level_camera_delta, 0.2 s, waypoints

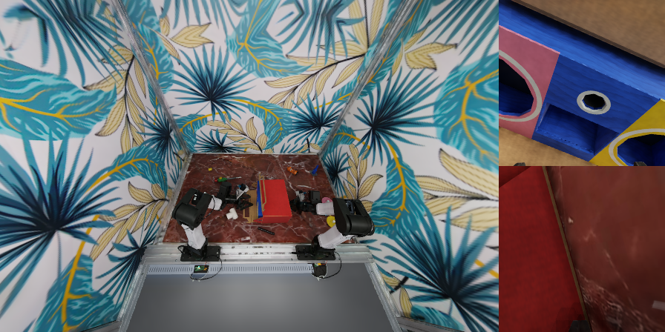R 259 871 381, -73 57 38, 51 82 -26, 0. L 17 817 378, 94 33 8, 20 -36 -91, 65. Camera 890, 1 78 63, 100 -2 0

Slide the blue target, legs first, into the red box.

R500500500500500500500 L502515503472487503490
